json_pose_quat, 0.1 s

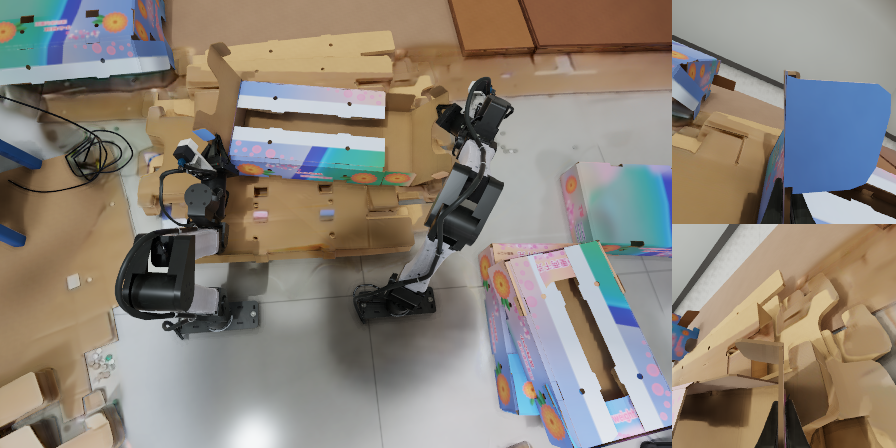R 487 -395 177, 87 24 -42, -9 -77 -63, 3. L 389 192 231, 98 -7 16, -13 -90 41, 3. Camera -151 -29 1017, 36 -6 -93, -8 -100 3
{"right": {"position": [0.487, -0.395, 0.177], "rotation": [0.266, -0.818, 0.207, -0.466], "gripper": 0.003}, "left": {"position": [0.389, 0.192, 0.231], "rotation": [0.190, 0.638, 0.116, 0.737], "gripper": 0.003}}

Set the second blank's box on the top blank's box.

{"right": {"position": [0.486, -0.383, 0.203], "rotation": [0.204, -0.835, 0.183, -0.478], "gripper": 0.000}, "left": {"gripper": 0.000}}
